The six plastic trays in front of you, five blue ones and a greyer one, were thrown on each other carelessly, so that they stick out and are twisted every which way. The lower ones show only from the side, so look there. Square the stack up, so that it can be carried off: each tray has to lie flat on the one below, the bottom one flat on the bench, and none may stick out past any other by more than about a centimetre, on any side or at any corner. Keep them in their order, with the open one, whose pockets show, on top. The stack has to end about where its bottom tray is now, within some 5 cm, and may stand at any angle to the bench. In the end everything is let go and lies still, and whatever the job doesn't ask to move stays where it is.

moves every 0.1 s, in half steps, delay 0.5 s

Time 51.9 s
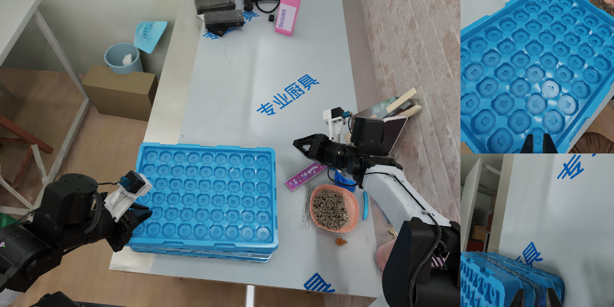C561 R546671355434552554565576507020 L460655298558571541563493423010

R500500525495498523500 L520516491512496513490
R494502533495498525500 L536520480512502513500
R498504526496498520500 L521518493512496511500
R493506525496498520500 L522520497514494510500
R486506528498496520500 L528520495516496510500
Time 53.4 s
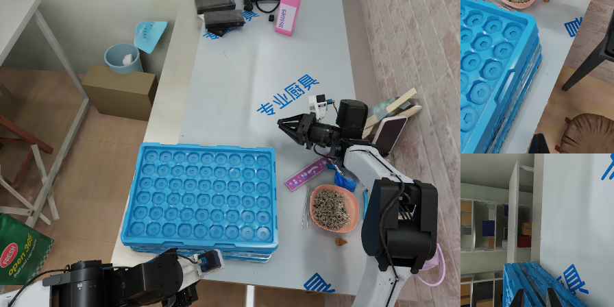C561 R534673372415527545531595501020 L491664268563574522529504404000

R487522512498496515500 L536542528522500504500
R487520511498494515500 L542544533524500503500
R483520514499494517500 L550558532525504505500
R489520512500496513500 L537548532523502505500
R486524502498496513500 L540542534523502501500
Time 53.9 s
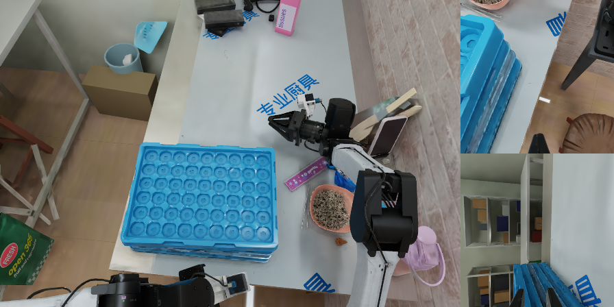C561 R527677376410518539519598498020 L502674263563575520521508403000

R485526498500496513500 L548538533523504499500
R485526498502496512500 L550544532523504501500
R478536484500492508500 L540544546521500500500
R477536474502488506500 L529532554518496497500
R478534469505488503500 L523522560515492495500
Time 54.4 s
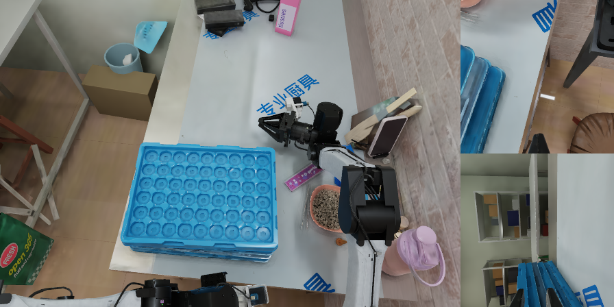C561 R521681377407510534509599496020 L511686262563576519513514402000

R484536469504490501500 L513522561514490498500
R489538472500492500500 L507520563513490500500
R494538475497492499500 L504516560513490500500
R498534480497494499500 L501514556511490501500
R500532481497496499500 L500512552511490503500
